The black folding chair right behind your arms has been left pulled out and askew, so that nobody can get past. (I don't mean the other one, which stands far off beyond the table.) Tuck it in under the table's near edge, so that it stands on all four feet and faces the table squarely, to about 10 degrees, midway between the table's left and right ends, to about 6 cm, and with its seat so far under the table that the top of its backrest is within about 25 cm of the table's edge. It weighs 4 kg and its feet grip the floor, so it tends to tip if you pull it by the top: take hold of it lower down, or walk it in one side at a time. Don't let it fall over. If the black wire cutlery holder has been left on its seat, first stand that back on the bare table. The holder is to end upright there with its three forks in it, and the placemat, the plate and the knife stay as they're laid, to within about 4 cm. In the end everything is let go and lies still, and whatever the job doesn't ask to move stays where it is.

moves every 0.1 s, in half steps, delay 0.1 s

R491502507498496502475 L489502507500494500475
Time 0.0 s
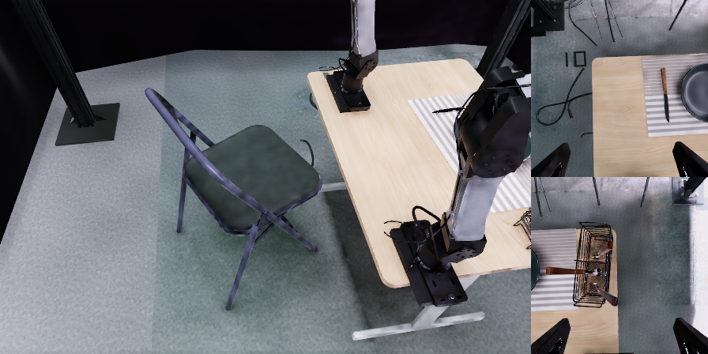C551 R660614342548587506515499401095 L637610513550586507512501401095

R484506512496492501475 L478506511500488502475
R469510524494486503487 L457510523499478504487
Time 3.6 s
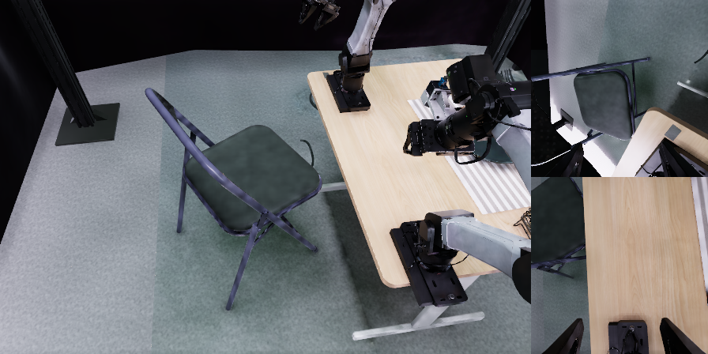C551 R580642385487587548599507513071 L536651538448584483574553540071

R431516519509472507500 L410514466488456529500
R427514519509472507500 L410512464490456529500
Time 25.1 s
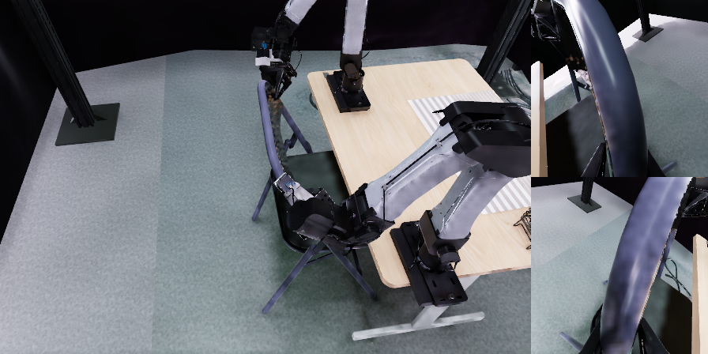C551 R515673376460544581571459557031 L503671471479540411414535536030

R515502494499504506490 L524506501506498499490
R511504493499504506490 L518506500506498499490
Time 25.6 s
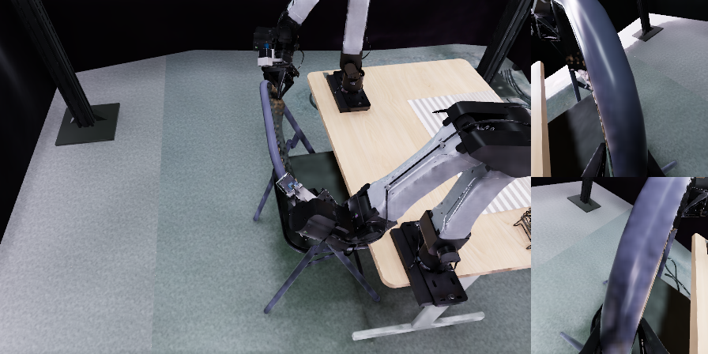C551 R516673375461544581571459557031 L505671471479540411414535536030

R509504493499504506490 L516506502506498499490
R509504495499502506490 L514506502506498499490
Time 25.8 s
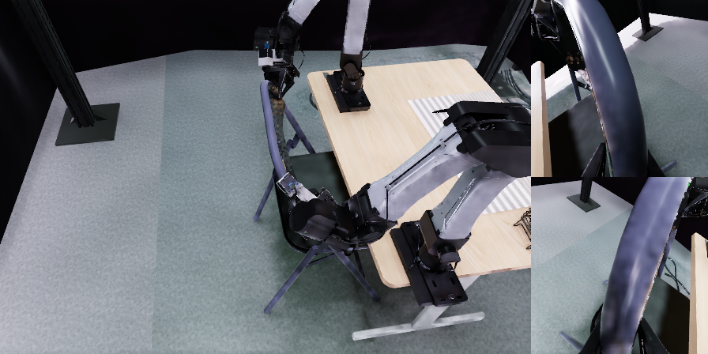C551 R516673375461544581571459557031 L505671471479540411414535536030

R509504495499502506490 L514506500506498499490
R509504495499502506490 L514506502506498499490
R507502493499502506490 L514506502506498499490
R507504493499502506490 L514506502506498499490
R507502495499502506490 L514506502506498499490
R509504495499502506490 L514506502506498499490
R507502495499502506490 L514506502506498499490
R507502493499502506490 L514506502506498499490
R507502495499502506490 L514506502506498499490
R504502497499502504540 L506502501504498501540
R500500500500500500540 L500498500500500500540
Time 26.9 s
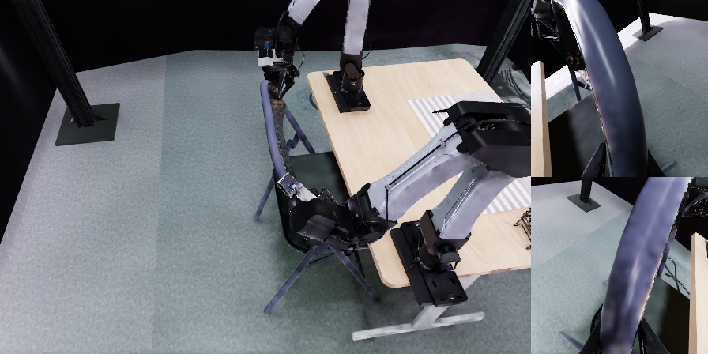C551 R516674375461545580570458558034 L505671471479540411414535536033

R499492504501504506533 L500498500500500500534
R482442532514522534500
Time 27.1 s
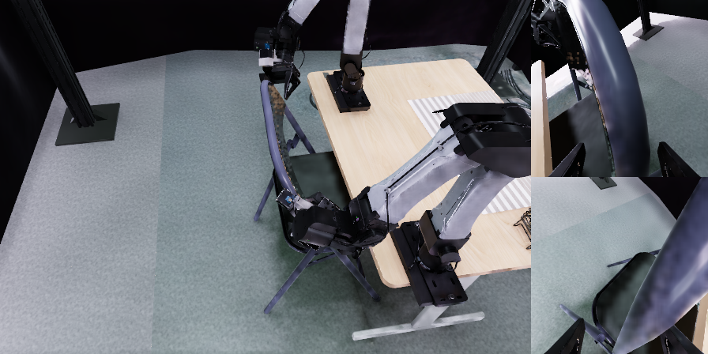C551 R520683370462559571554452569069 L505671471479541411414536536068

R473408537518528551500 L499496510
R475392539519528557500 L497492520502502500500
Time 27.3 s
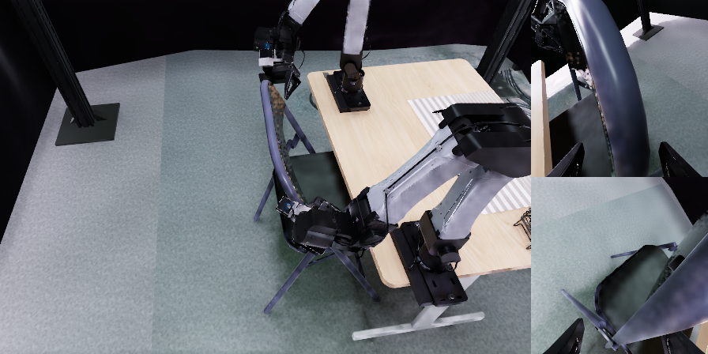C551 R522686368463564567548451573070 L506671471479541411414536536069

R480376530514520562500 L499484536504502501500
R487366523510516566500 L502476547506500501500
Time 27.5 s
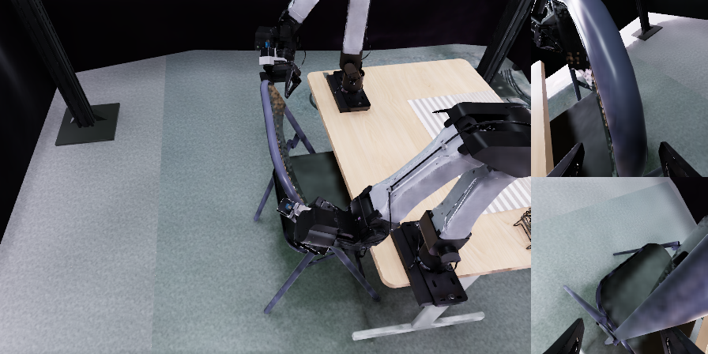C551 R522685367461566564546453576070 L506671473478541411414536538069

R494360517507512568500 L509468554508498503500
R494360513505510567500 L520464551506496501500
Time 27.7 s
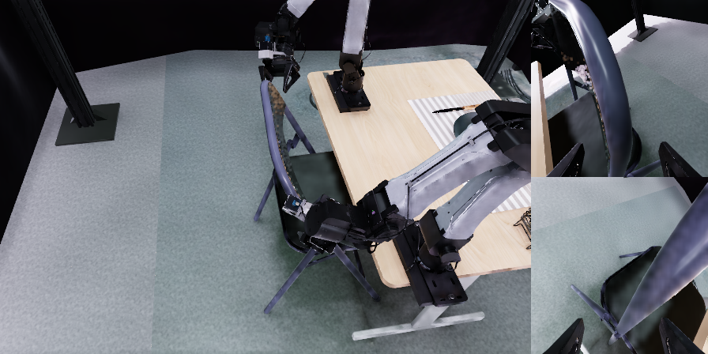C551 R524681365455567559543458580070 L505668478475542413414533540069

R491356521507516571500 L523458543507496505500
R486352530506522575500 L523450537509498509500
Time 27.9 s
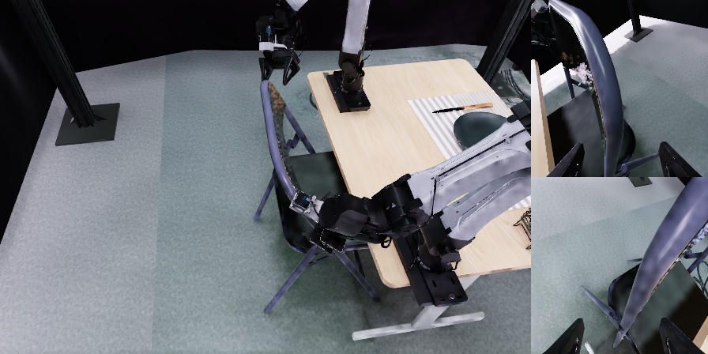C551 R526676361447567552539465585070 L505665483473543414414530542069

R482346542508532580500 L518442531514500520500
R479366552509538572500 L512454516512500518500
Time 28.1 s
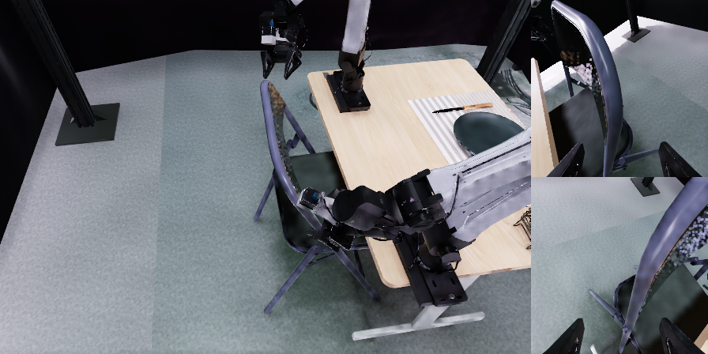C551 R527672360442566548537469588070 L506663485472543414414529542069

R481360556509544574500 L506450515515502522500
R480376560509546568500 L503470510511502511500
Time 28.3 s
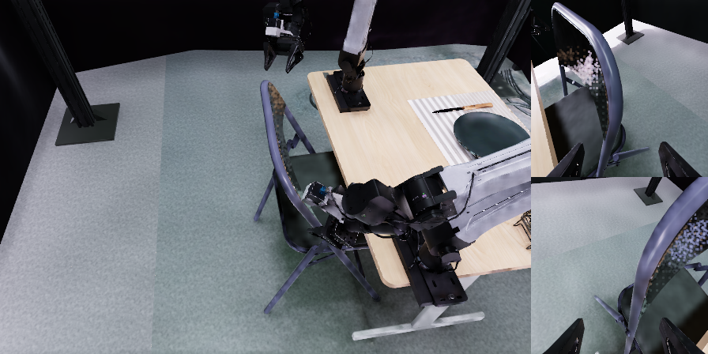C551 R527668358436562545536473589070 L507658488467544416413521545069

R480380562510548566500 L501482508507500507500
R478390562510548562500 L499492504
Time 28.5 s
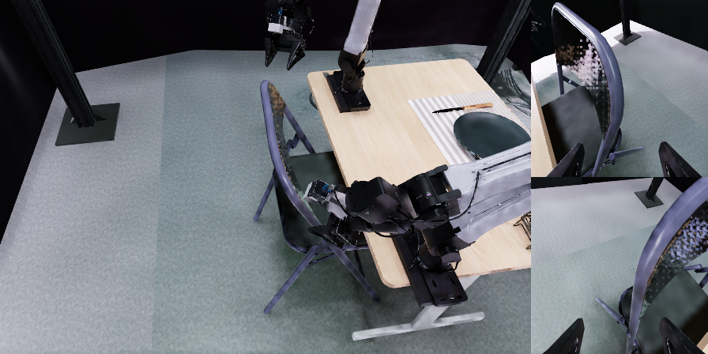C551 R527666358434561544536475590070 L507655488465545418412515546069

R480394564510548560500 L498496502
R480394564510548560500 L498496502
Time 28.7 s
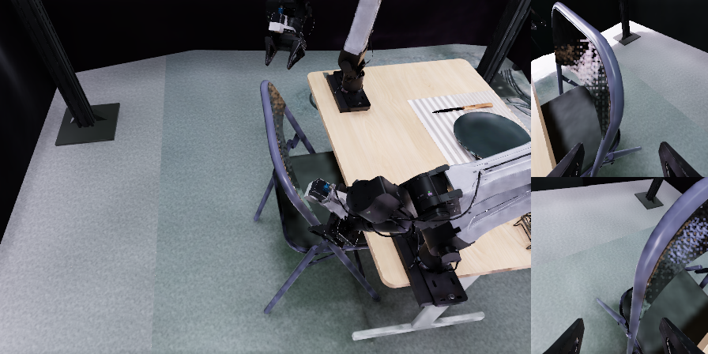C551 R527666358434561544536475590070 L507655488465545418412514546069

R480394564510548560500 L498496502
R480396562511548558500 L498498502
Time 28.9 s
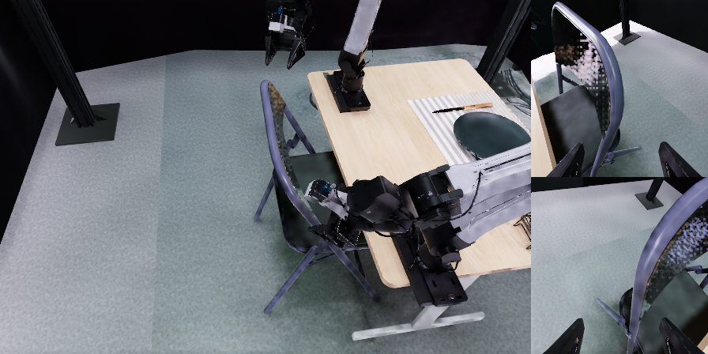C551 R526665358433560544537476590070 L507654489465546418412513546069

R480404558511546554500
R485416555510542546500
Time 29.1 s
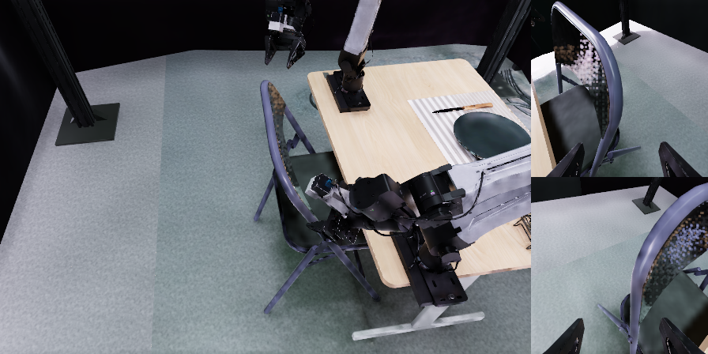C551 R526663359431556546541478588070 L507654489465546418412513546069

R486424549511536540500
R488432543512530534500
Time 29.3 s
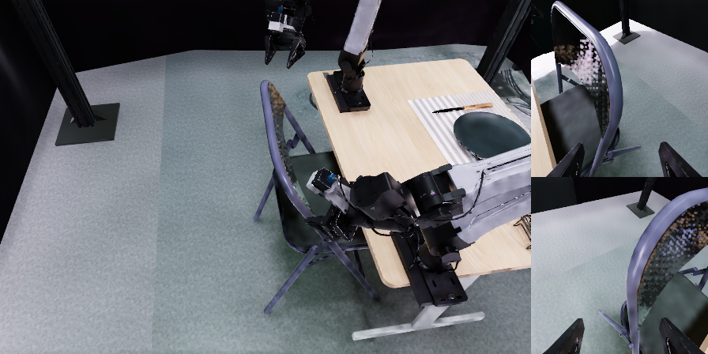C551 R525661360431553549546480586070 L507654489465546419412513545069

R491440537513524528500
R494450531511520522500
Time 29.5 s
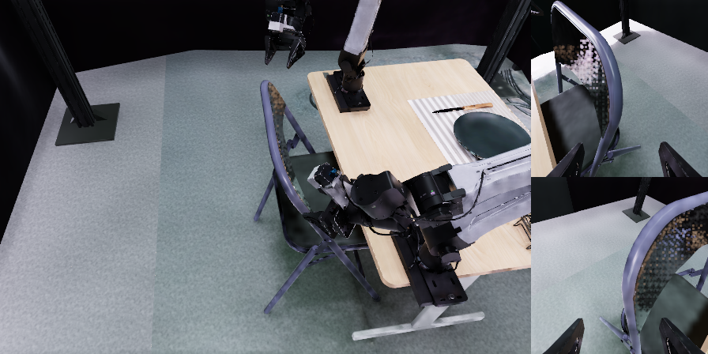C551 R524658362430549552551483584070 L507654489465546419412513545069

R499460526510516515500
R502474518509512509500
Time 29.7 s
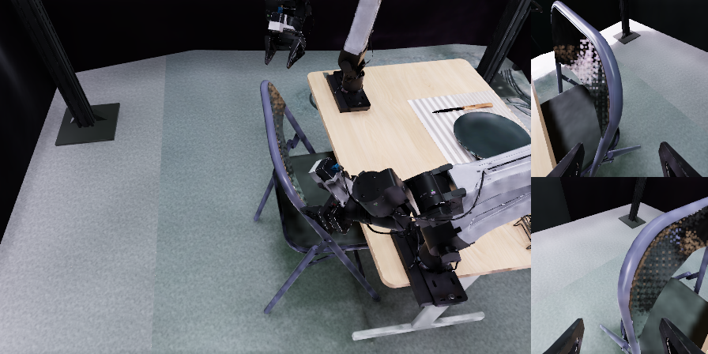C551 R523655363429544555555484582070 L507654489465546419412513545069

R504488513508508503500
R505498509504504499500
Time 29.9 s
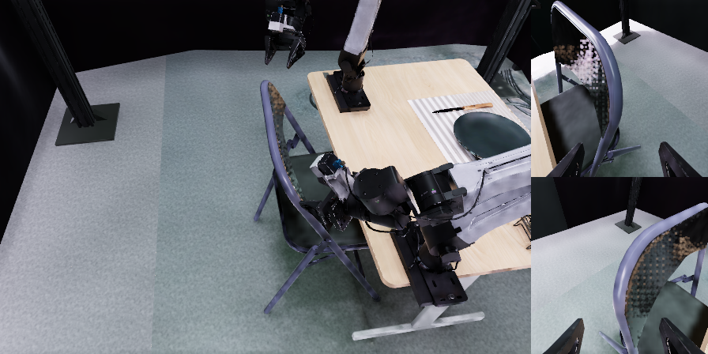C551 R523653364430541558557485581070 L507654489465546419412513545069

R504502502
R502506500
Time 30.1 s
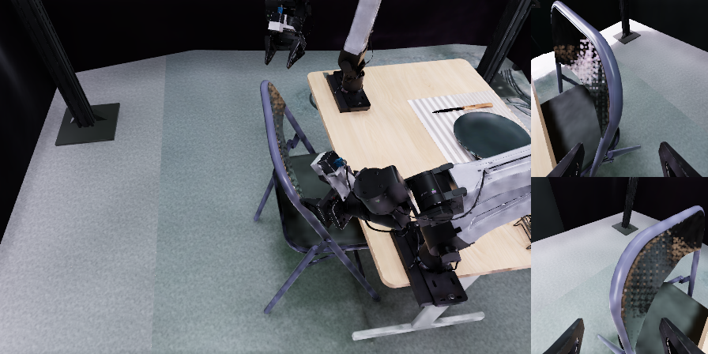C551 R523652365431540560559484579070 L507654489465546419412513545069

R500506498
R500506498
R500506498
R500506498
R500504498
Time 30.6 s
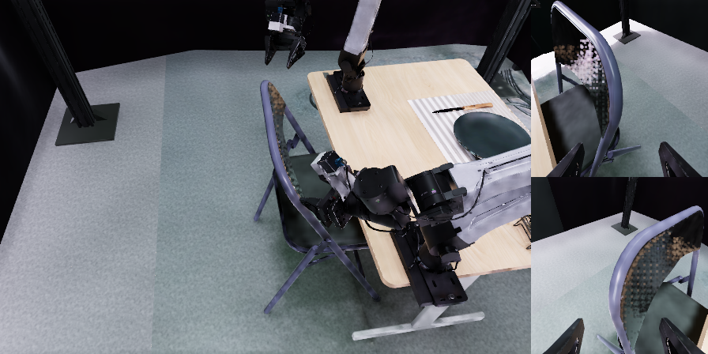C551 R523652366431540560559484579070 L507654489465546419412513545069

R500504498
R500504498
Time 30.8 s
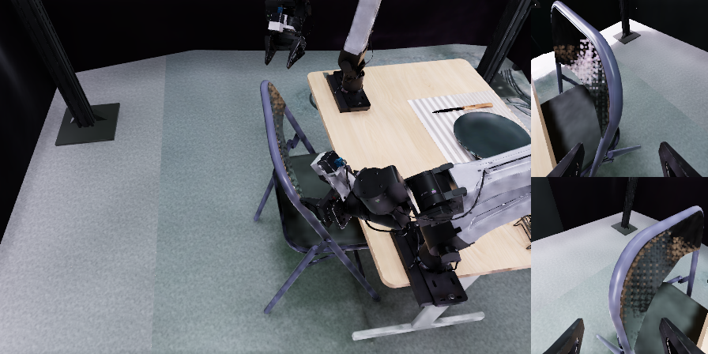C551 R523652366431540560559483579070 L507654489465546419412513545069

hold
hold
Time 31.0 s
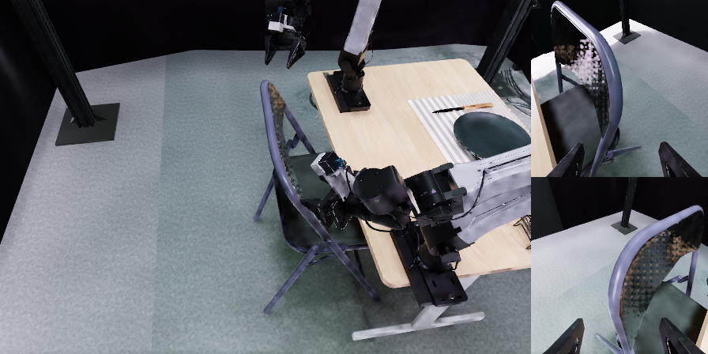C551 R523653366431540560559483579070 L507654489465546419412513545069

hold
hold
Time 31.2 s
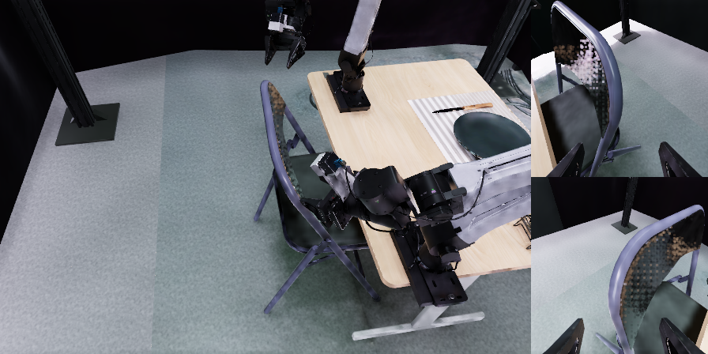C551 R523653366431540560559483579070 L507654489465546419412514545069

hold
hold
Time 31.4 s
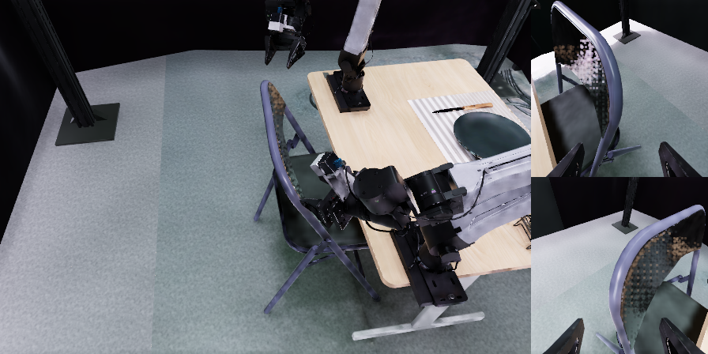C551 R523653365431541560559483579070 L507654489465546419412514546069

hold
hold
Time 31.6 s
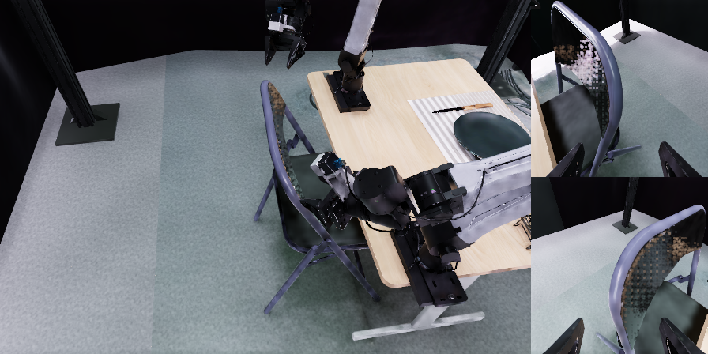C551 R523653365431541560559483579070 L507654489465546419412514546069

hold
hold
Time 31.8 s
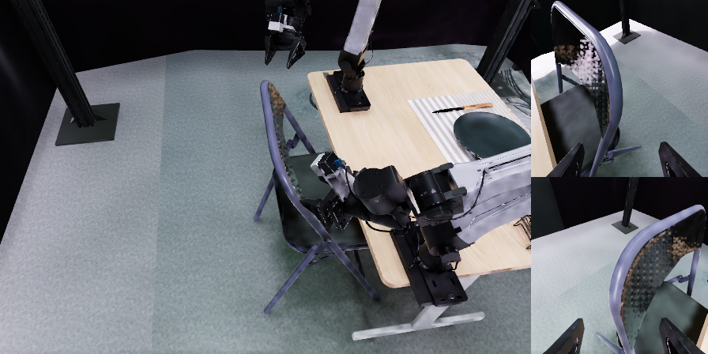C551 R523653365431541560559483579070 L507654489465546419412514546069

hold
hold
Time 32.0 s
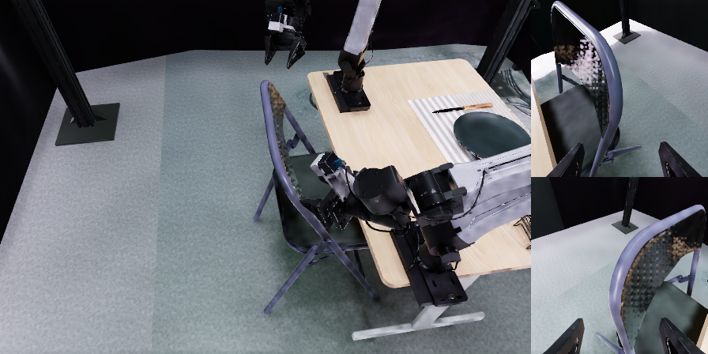C551 R523653365431541560559483579070 L507654489465546419412514546069

hold
hold
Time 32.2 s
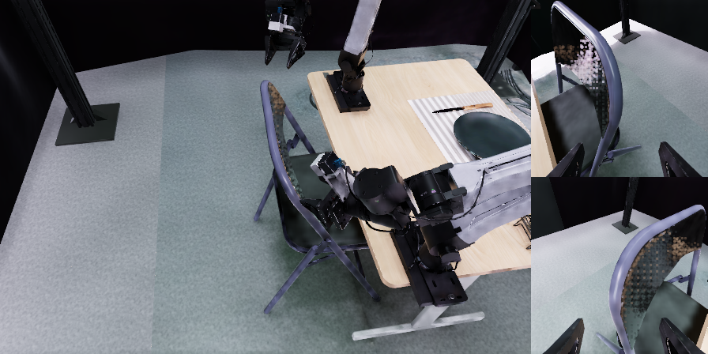C551 R523653365431541560559483579070 L507654489465546419412514546069

done
